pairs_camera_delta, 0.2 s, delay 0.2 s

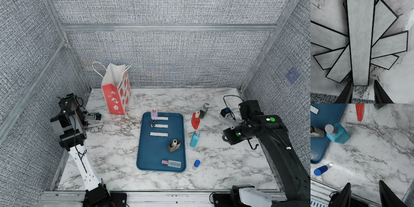R 337 151 750, -12 35 93, 91 -33 25, 44. L -436 144 1019, 0 63 78, 24 75 -61, 34. Camera 896, -1 -63 -78

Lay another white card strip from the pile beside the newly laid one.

R: position x=+0 y=+0 z=+0 grip=+1 | L: position x=+0 y=+0 z=+0 grip=-8
